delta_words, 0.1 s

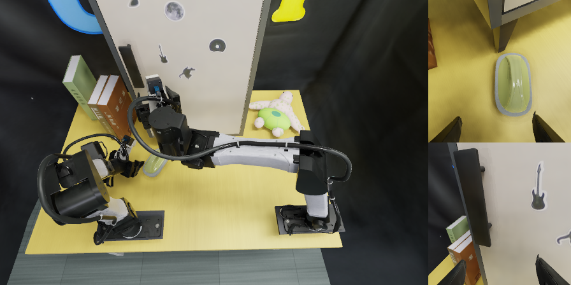R -163 475 438, -36 1 93, 93 6 36, 69. L -317 834 416, 30 73 62, 90 0 -43, 69. Camera 963, 0 86 51, 100 0 0

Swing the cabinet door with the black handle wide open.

R left 35 up 9 near 3 tipaway 6 tipright 3 close 3 L right 3 up 4 away 2 tipaway 2 cw 1 tipright 1 close 1
